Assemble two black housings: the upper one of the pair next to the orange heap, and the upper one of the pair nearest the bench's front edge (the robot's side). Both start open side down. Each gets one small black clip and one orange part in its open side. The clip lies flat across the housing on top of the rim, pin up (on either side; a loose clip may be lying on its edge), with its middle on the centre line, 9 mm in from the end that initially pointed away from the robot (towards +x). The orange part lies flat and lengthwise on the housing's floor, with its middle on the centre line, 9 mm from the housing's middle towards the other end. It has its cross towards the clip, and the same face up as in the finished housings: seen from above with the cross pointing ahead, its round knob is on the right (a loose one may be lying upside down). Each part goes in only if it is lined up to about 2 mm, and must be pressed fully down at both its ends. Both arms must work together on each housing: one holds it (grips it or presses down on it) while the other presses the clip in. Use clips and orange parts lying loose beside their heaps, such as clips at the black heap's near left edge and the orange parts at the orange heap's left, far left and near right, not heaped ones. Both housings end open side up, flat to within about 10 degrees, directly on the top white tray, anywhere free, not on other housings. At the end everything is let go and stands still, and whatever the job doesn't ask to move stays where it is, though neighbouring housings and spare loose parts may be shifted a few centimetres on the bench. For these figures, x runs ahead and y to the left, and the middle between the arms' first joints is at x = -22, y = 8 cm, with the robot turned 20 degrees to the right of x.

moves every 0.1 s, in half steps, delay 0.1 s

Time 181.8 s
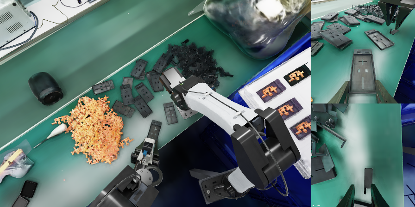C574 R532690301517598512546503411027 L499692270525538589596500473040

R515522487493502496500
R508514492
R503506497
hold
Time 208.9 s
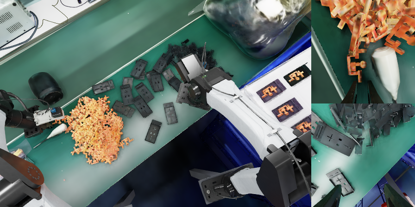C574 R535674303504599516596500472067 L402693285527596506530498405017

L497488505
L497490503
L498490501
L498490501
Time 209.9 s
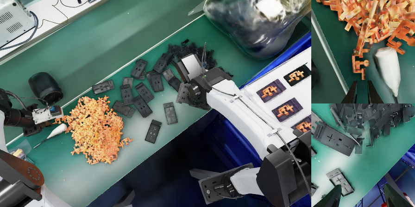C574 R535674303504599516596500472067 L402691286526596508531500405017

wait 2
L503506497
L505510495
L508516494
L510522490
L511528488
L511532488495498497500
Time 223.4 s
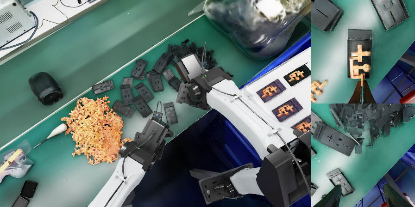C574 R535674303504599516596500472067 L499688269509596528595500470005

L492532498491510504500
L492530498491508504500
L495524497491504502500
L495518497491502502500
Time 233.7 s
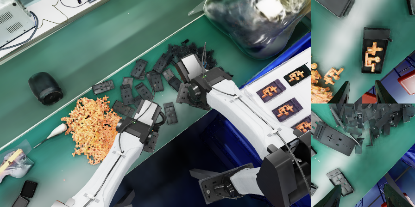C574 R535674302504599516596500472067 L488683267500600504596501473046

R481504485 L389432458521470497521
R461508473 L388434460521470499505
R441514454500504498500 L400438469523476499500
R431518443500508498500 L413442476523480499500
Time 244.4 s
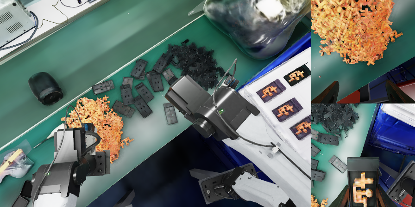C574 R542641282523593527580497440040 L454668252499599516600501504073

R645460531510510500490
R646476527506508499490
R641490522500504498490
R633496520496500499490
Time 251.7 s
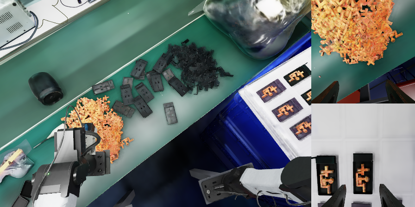C574 R628639300530594520552502414053 L454668252499599516600501504073

R505482505504502491500
R505482505504502491500
R503482507504502491500
R503482507504502491500
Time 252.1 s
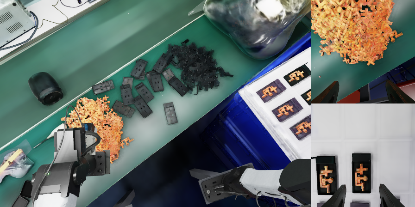C574 R628638299531593519551501414053 L454668252499599516600501504073

R501484504504502493500
R504486501503502495500
R502492500
R501496502
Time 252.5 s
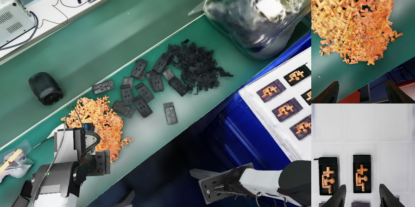C574 R628637300534592520551500414053 L454668252499599516600501504073

hold
hold
hold
hold
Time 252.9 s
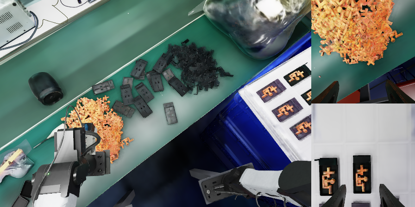C574 R628637300535591520550500414053 L454668252499599516600501504073

hold
hold
hold
hold
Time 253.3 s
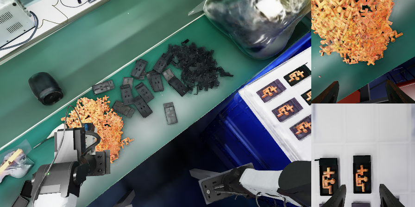C574 R628637300535591521550500414053 L454668252499599516600501504073

hold
hold
hold
hold
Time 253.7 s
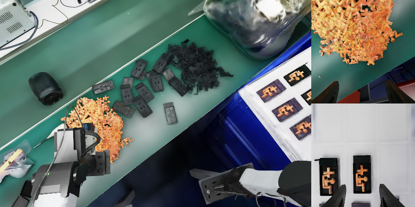C574 R628637300535591521550500414053 L454668252499599516600501504073

done
